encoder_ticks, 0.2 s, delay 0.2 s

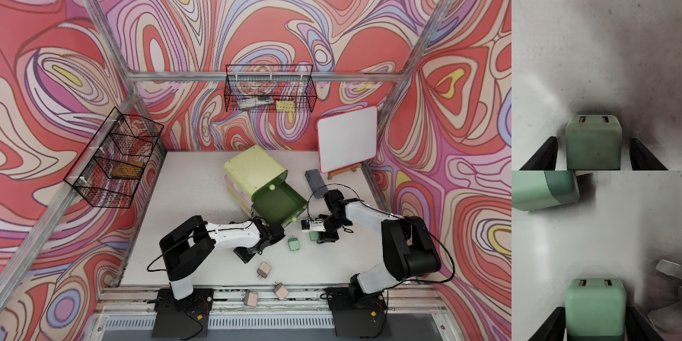R joints 10 90 45 -44 -15 -80, 232 -215 16, -1 28 -96, 100 0 -1, 49. L joints -61 103 60 -54 -19 -110, 177 93 21, 23 26 -94, 75 -67 0, 61. Camera -129 53 883, 64 0 -77, -1 -100 0
2157,3070,2560,1550,1878,1141,49,1356,3217,2734,1428,1832,793,61

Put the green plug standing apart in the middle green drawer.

2156,3066,2563,1543,1878,1141,28,1357,3218,2733,1429,1832,793,62
